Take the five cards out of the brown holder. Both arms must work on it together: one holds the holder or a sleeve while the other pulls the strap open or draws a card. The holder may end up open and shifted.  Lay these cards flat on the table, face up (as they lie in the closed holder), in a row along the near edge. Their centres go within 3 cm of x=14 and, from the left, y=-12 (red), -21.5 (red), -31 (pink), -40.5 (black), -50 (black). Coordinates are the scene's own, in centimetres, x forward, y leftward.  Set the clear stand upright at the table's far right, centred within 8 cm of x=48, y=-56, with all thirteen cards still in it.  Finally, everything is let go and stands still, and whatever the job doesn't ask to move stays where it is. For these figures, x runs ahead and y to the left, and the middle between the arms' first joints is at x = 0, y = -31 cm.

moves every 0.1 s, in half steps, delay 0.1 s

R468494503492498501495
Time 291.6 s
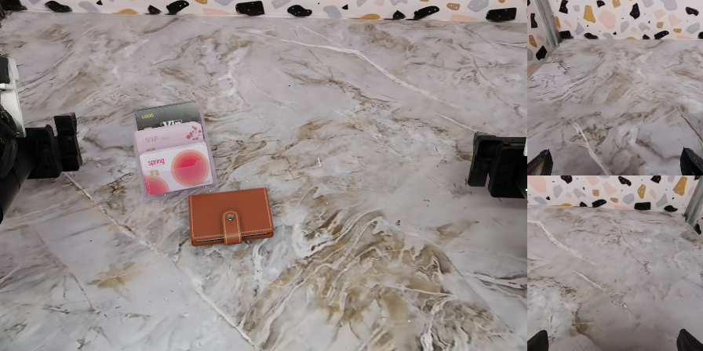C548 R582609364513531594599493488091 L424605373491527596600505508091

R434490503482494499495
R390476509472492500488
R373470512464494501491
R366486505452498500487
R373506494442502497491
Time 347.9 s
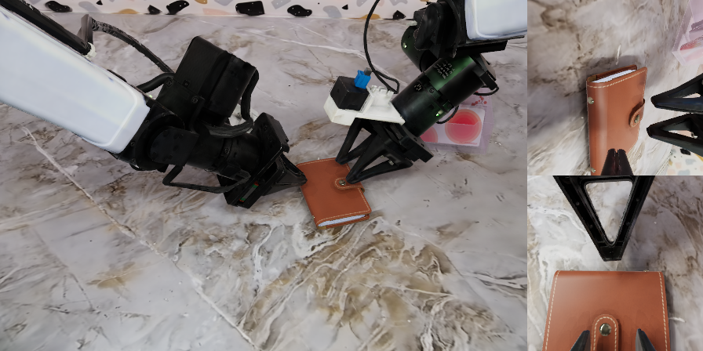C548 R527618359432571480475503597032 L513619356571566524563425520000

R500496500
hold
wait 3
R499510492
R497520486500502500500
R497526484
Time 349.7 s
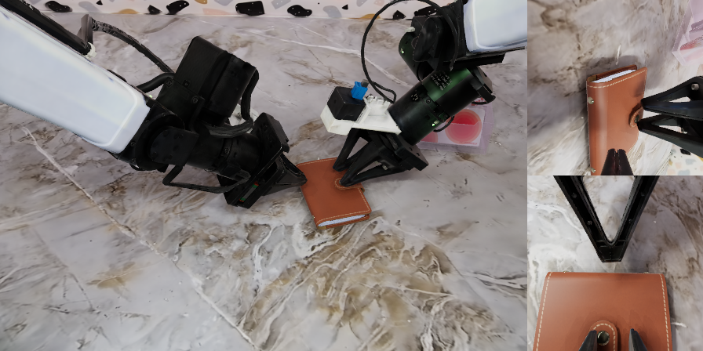C548 R526620359431571484476499597022 L513619356571566524563425520000

R501516490494500498500
R501516490494500497487
R501516490496500496487
R502514494498500496493
R502512500
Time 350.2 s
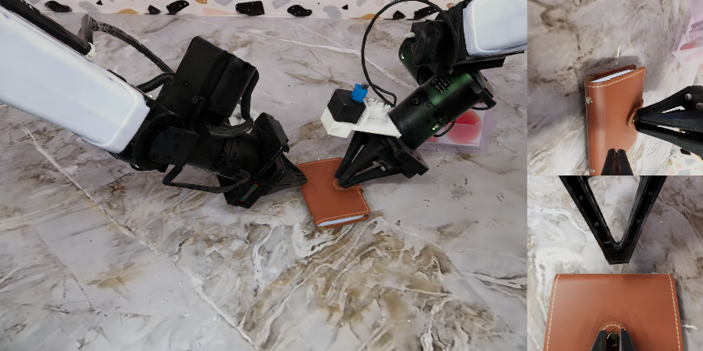C548 R526621357431570482477502597009 L513619356571566524563425520000

R502512500
R502512500
R502512500
R502512500
R502512500
R502512500
R502512500
R502512500
R502512500
R502512500
R502512500
R502512500
R502512500
R502512500
R502512500
R502512500
R502512500
R502500500
R502486500
R502474500
R500462502
R500464502
R502466504
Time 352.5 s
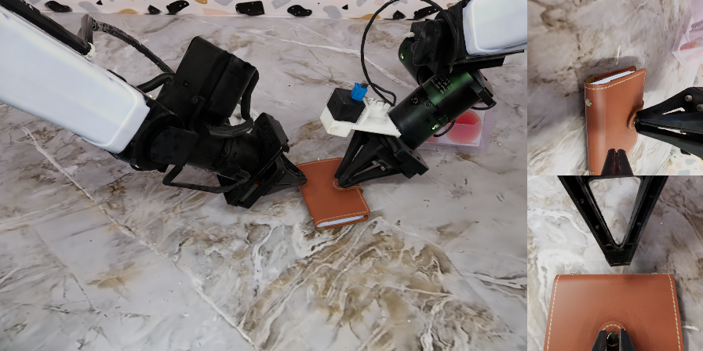C548 R525620357431570481477504597009 L513619356571566524563425520000

R509470513506500498529
R513474517508500499529
R512476519510500499516
R509478517510500499500
R509484517510500499500
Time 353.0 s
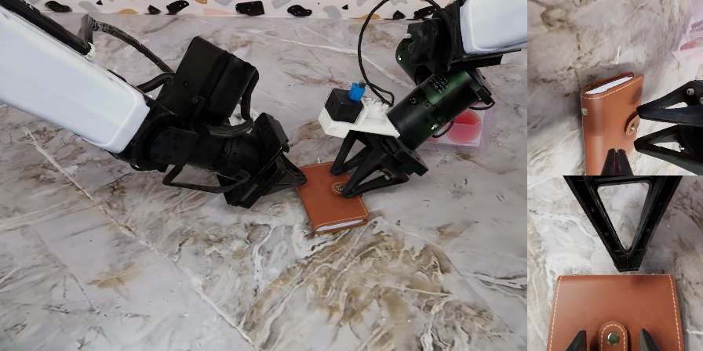C548 R525620356432570479476506597037 L513619356571566524563425520000

R507492515510500499500
R505500516510500499500
R505508516510500499500
R505514512508500497500
R505518512506500498500
R505514512
R507508511
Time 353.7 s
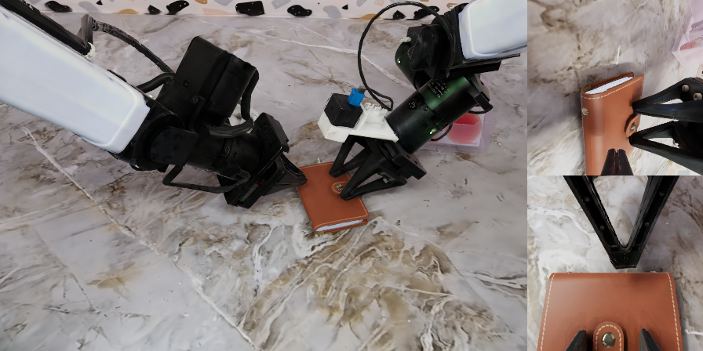C548 R525622356431570481476504597037 L513619356571566524563425520000

R507506511
R507506511
R507506511
R507506511
R507504509
R505504508
R505504508
R504504506
R504504506
R504504506
R504504506
R504504506
R504504506
R504504506
R504504506
R504504506
R504504506
R502502506
R502502504
R502502504
R502502504
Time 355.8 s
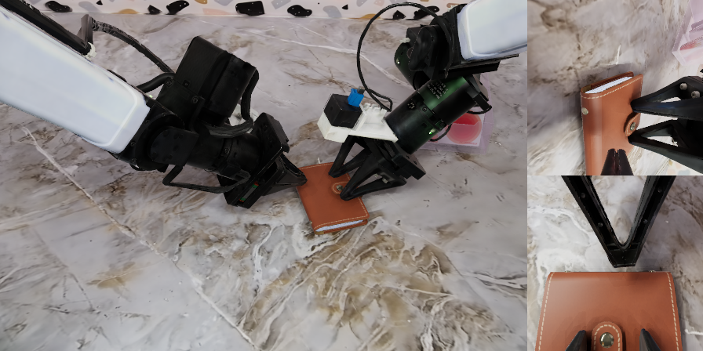C548 R525622357431570480476504597037 L513619356571566524563425520000

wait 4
R502502500502500500490
R502500498500500500490
R502500494498500500488
R502500494498500500491
R500500494498500500494
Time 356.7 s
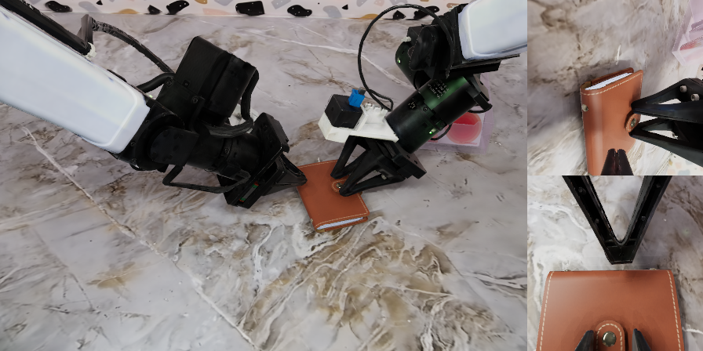C548 R525622357432571481476502597025 L513619356571566524563425520000

R500500494
R500500494
R500500494
R500500494498500500491
R500500494498500500491
R500500494498500500492
R500500494498500500492
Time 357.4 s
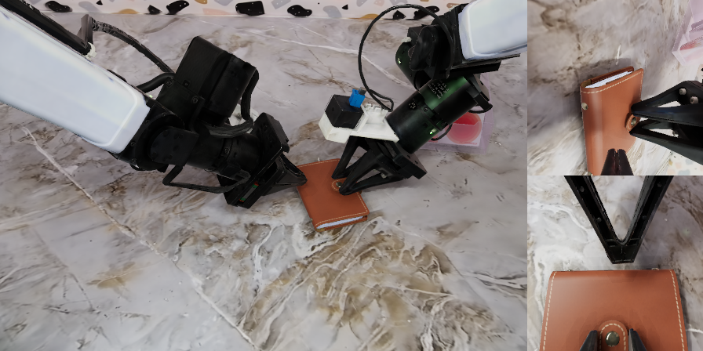C548 R525622357432571481476502597021 L513619356571566524563425520000

R500500496498500500492
R500500494
R500500494
R500500494
R500500494
R500500494
R500500496
R500500494
R500500494
R500500494
R500500496
R500500494
R500500494
R500500496
R496496498498498500488
R494492502498494500490
R486492505498492500490
R478492502498492500490
R477492494498494502490
R481492490498494502490
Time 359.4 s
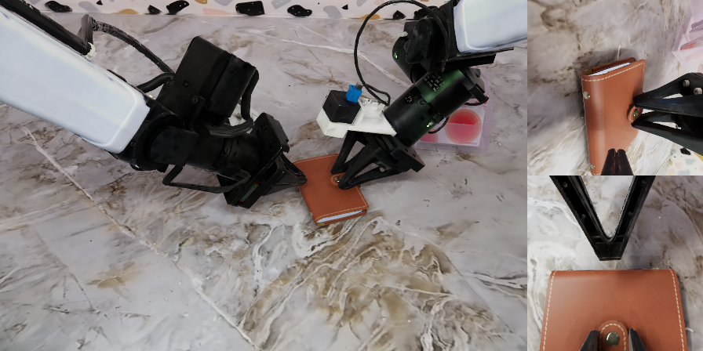C548 R525622359433572480474502597021 L513619356571566524563425520000

R483494489498496504490
R483494489496496504490
R483494489496496504490
R483494489496496504490
R485494489496496504490
R485494489496496504490
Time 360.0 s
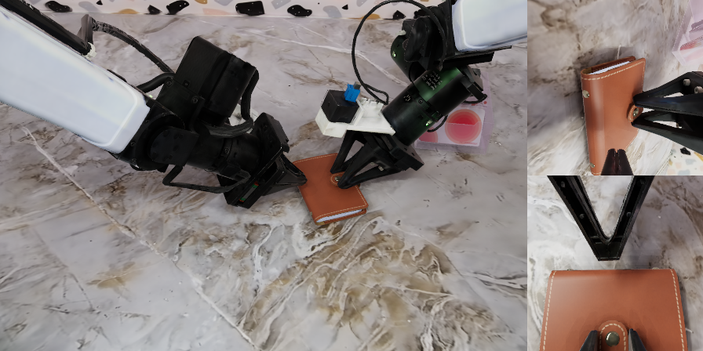C548 R525622360434572480473502596021 L513619356571566524563425520000

R487494489496496504490
R489494489496498504490
R491494489
R493494489
R493494491
R493494491
R495494490
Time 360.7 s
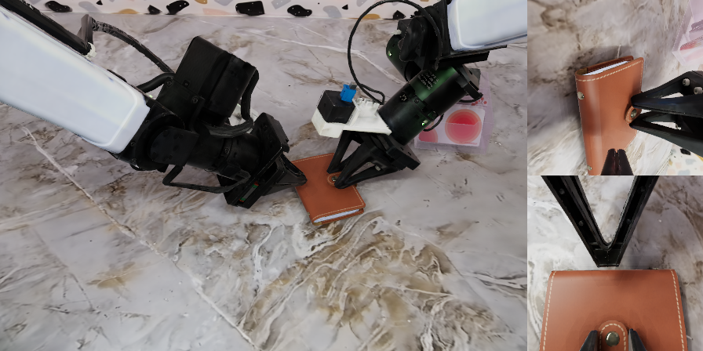C548 R524622360434572480472502596021 L513619356571566524563425520000

R495496492
R498496494
R500496496
R502496498
R502498498
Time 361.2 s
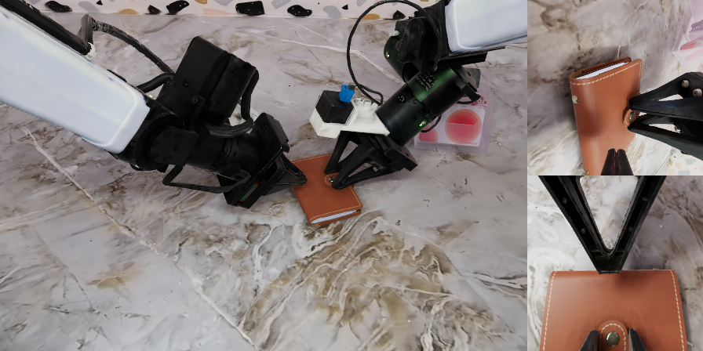C548 R523622359433571479472502596021 L513619356571566524563425520000

R502498498
R504498498
R504498498
R504498500
R504498500
R504498500
R504498500
R504498500 L508508501
R504498500 L518514505
L527522508
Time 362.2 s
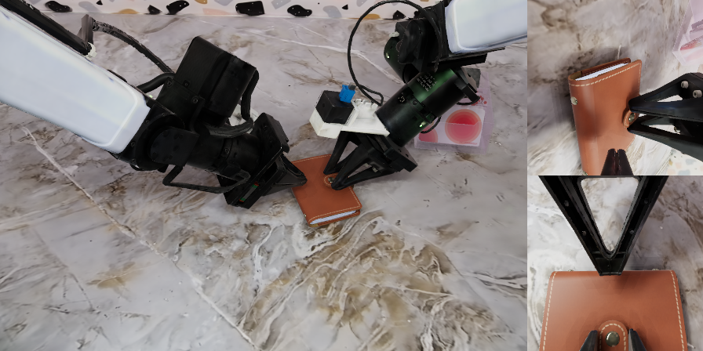C548 R523622359433571479472502596021 L513620356571567523563425521000

L535520511
L525518512500498500500
L515520509498496502500
R502488498 L504520504496496502500
R502480498 L500520500496496504500
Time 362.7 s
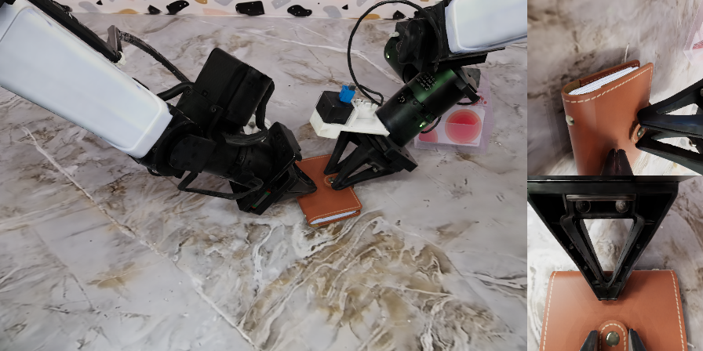C548 R523622359433571479472502596021 L517624357571567522564426520000

R504472500 L500520500496496504500
R504464500 L498520500496496504500
R510454501 L498520500496496504500
R514446503 L498520500496496504500
R512450503500500502516 L494502497498496502500
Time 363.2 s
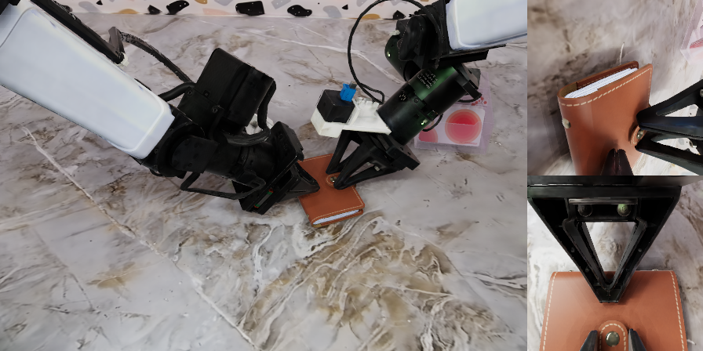C548 R524621359434572478471503596021 L518623357572566522563425520000

R506454503502500504516 L485484493500496502500
R519436510504500506512 L470480476
R534420525508500505500 L460476457500498500500
R536426527500514504500 L451480444
R532442517488526499500 L457482443
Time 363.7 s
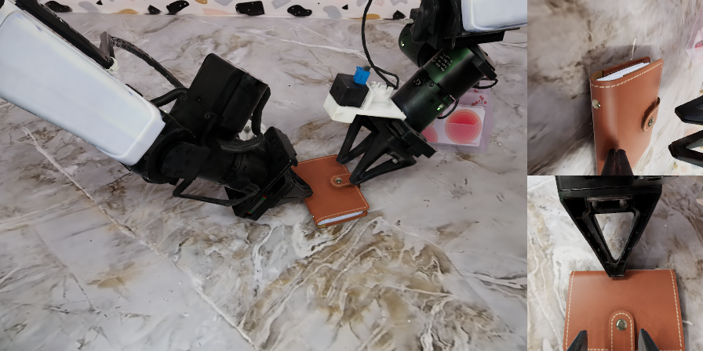C548 R528615359434571476472507596035 L514624353570568523564427522000

R520464500470540496500 L474488456505502494500
R512478499457550493500 L490492471509502489500
R510484497451560492494 L503484490511502487500
R510488497447564492494 L510472501511500487500
R510488499447568492494 L512470505509500487500
